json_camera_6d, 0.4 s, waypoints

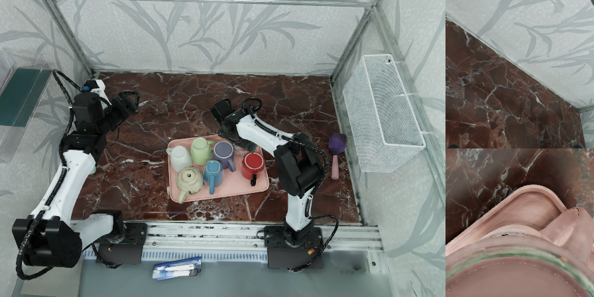R 72 -36 1034, 20 13 97, 86 45 -24, 96. L -299 -154 870, 29 -59 75, 71 -39 -58, 77. Camera 989, 2 -46 -89
{"right": {"position": [0.072, -0.036, 1.034], "rotation": [0.472, -0.881, 0.021, 0.858, 0.454, -0.239], "gripper": 0.096}, "left": {"position": [-0.299, -0.154, 0.870], "rotation": [-0.640, -0.703, -0.310, 0.712, -0.391, -0.583], "gripper": 0.077}}

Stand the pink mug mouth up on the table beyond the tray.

{"right": {"position": [0.073, -0.036, 1.045], "rotation": [0.468, -0.884, 0.016, 0.861, 0.452, -0.231], "gripper": 0.096}, "left": {"position": [-0.299, -0.154, 0.870], "rotation": [-0.640, -0.704, -0.309, 0.712, -0.392, -0.582], "gripper": 0.076}}
